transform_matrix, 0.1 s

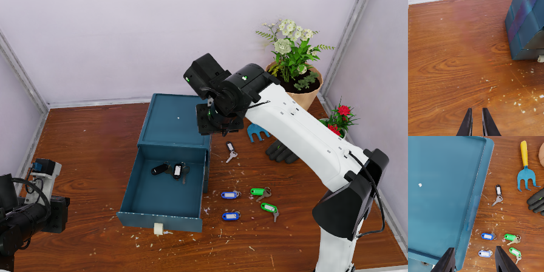R 354 -64 267, 51 6 -86, 7 -100 -3, 41. L 210 304 191, 70 -14 -70, -19 -98 0, 13. Camera -115 4 776, 65 -6 -76, -9 -100 0
right matrix: 0.858 0.067 0.510 0.354 0.042 -0.997 0.059 -0.064 0.512 -0.029 -0.858 0.267; gripper: 0.041
left matrix: 0.690 -0.193 0.697 0.210 -0.135 -0.981 -0.138 0.304 0.711 0.001 -0.704 0.191; gripper: 0.013

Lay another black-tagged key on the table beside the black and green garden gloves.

right matrix: 0.833 0.017 0.553 0.323 -0.016 -0.998 0.055 -0.040 0.553 -0.055 -0.831 0.285
left matrix: 0.691 -0.192 0.697 0.210 -0.135 -0.981 -0.137 0.304 0.710 0.000 -0.704 0.191; gripper: 0.012
